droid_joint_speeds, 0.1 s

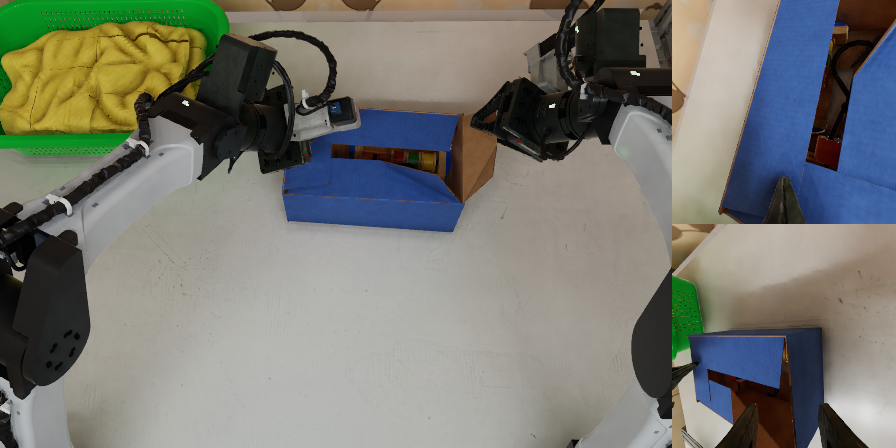R joints -1 109 90 -46 -30 21, 450 -226 140, 37 50 -78, -13 -80 -58, 44. L joints -27 120 94 -24 20 53, 462 6 109, 38 -57 -73, -92 -16 -35, 0. Camera 14 -27 834, 40 1 -92, 0 -100 -1

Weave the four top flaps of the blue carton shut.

[-0.01, 0.00, 0.05, -0.20, -0.06, 0.62, 0.48, 0.00, 0.00, 0.00, -0.01, -0.01, -0.01, 1.00]
